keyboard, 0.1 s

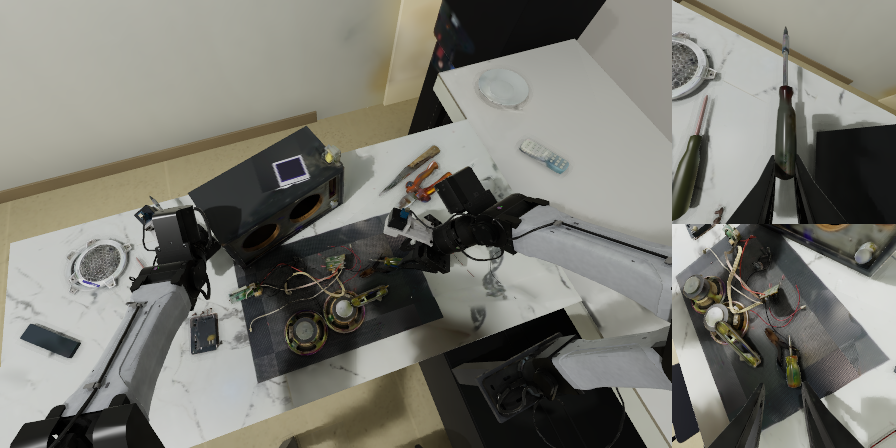R 143 649 216, -59 81 -5, 21 21 95, 40. L -313 660 248, -38 77 52, 71 -12 70, 20. Camera 720, 0 91 41, 100 0 0

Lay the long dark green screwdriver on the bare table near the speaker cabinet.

R> f1 x1 L> f7 s4 k1 x20
